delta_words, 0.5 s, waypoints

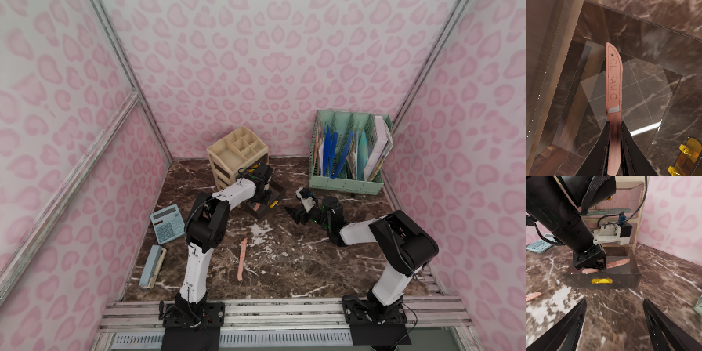R 115 774 495, -71 28 65, 68 1 74, 75. L -22 840 566, 9 92 37, 92 7 -39, 15. Camera 884, -1 77 64, 100 1 0

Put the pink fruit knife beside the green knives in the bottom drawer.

R right 0 ccw 1 open 1 L left 2 down 7 near 6 tipnear 1 tipleft 1 close 2
